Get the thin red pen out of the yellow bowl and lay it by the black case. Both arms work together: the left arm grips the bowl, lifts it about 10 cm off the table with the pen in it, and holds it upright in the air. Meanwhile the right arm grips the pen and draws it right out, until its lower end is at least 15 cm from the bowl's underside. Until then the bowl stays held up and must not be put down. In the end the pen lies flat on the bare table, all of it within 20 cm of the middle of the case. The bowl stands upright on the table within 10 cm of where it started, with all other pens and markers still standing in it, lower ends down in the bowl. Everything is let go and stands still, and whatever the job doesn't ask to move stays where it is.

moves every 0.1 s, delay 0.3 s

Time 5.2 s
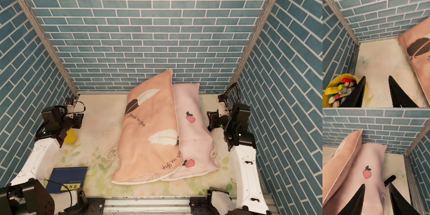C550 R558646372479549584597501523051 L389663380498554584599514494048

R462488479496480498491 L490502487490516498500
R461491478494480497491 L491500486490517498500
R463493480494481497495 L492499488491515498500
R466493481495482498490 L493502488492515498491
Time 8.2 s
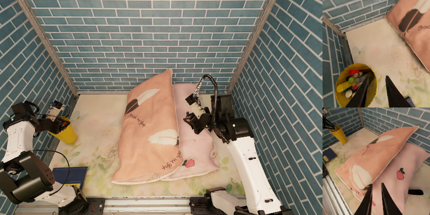C550 R526638356444562555571502570020 L376670372524573564592505460035

R499497499
R499497499
R499497499
R500497499
R500498499
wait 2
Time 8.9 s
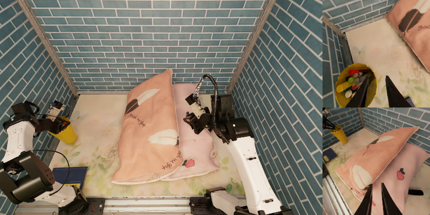C550 R526638356443561555571502571020 L376670372524573564592505460035

hold
L498507499
L495513499
L495518499
L496516502
L498512503
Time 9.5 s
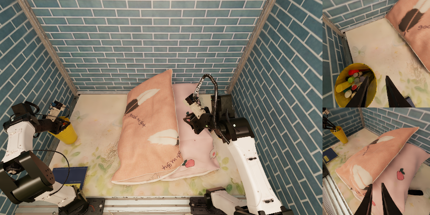C550 R526638356443561555571502571020 L376673371524574563592503461035

L498504504503501501500
L498503504503501501500
L498503504503501501500
L498506503
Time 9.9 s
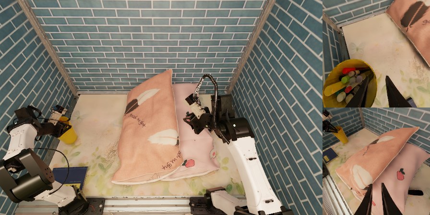C550 R526637356443561555571502571020 L375678370525574562592502461035

L499505503
L499504503
L499503503
L499502503
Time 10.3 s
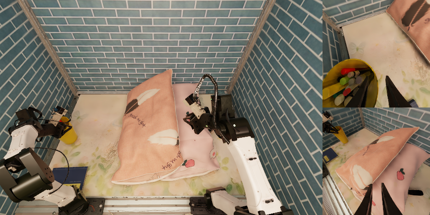C550 R526637356443561555571502571020 L375680371525574563592503461035

L500500503
L500499502
L500498502
L500498502
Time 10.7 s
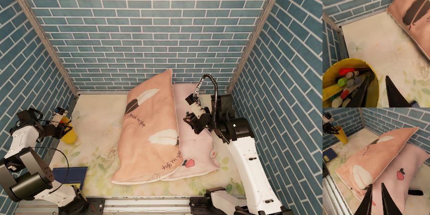C550 R526637356443561555571502571020 L374681371524573563592503461035

L500498502
L500498502
L500498502
L501498502
L501498502
L501498501
L501498501
L501498501
L501498501
L501498501
